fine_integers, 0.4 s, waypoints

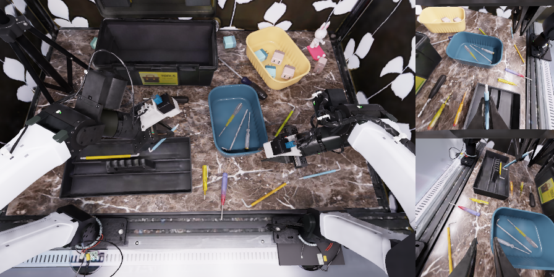R 182 -168 144, -5 77 -63, 96 21 18, 27. L 232 82 171, 18 -71 -68, -95 -30 6, 7. Camera 0 0 700, 38 -3 -93, -1 -100 3
18151,-16804,14370,-14386,-19550,-8760,2681,23202,8164,17065,20222,-14411,8255,722

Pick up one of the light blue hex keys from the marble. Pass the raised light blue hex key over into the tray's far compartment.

13907,-20475,10723,-15267,-21936,-5636,2802,22499,9255,13965,22383,-17441,4753,0
